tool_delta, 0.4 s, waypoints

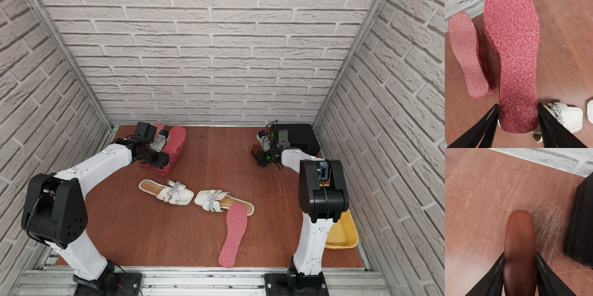R 196 752 562, -23 79 57, 93 0 37, 43. L -258 682 487, 8 88 47, 92 12 -37, 57. Camera 802, 1 78 63, 100 -1 0

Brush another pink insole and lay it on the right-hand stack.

R500500500500500500486 L504490521505501497489
